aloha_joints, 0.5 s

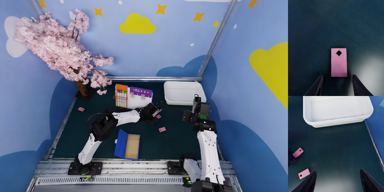R joints -10 54 54 -49 1 0, 265 -358 212, 65 -13 -75, -20 -98 -1, 72. L joints -52 131 94 -16 2 2, 348 -143 21, 35 -48 -81, -81 -58 -1, 49. Camera -135 -51 894, 63 -1 -78, 0 -100 1
[-0.905, 2.293, 1.639, -0.288, 0.029, 0.032, 0.51, -0.180, 0.943, 0.947, -0.853, 0.010, 0.009, 0.74]

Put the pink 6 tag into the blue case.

[-0.911, 2.352, 1.708, -0.268, 0.022, 0.025, 0.52, -0.180, 0.942, 0.947, -0.853, 0.010, 0.009, 0.76]
